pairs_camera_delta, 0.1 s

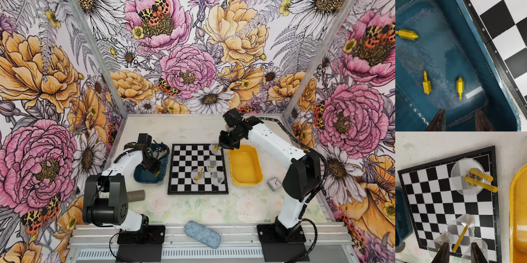R 123 72 856, -33 41 85, 92 33 20, 24. L -219 189 880, 12 46 88, 84 42 -34, 32. Camera 879, 1 -64 -77

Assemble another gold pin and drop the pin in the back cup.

R: position x=-15 y=+24 z=-9 rotation rx=+2.1 ry=+13.7 rz=+8.3 grip=+1 | L: position x=+0 y=+0 z=+0 rotation rx=+0.0 ry=+0.0 rz=-0.1 grip=+1
